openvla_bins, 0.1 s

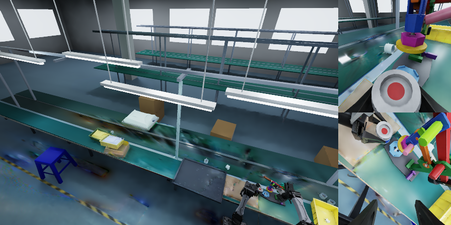R 1075 817 1530, 11 52 85, 89 -43 15, 60. L 1007 864 1760, 97 4 22, 16 54 -83, 60. Camera 1754, 0 -84 -54

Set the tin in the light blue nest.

128 128 128 128 128 128 167 132 129 127 128 128 128 52
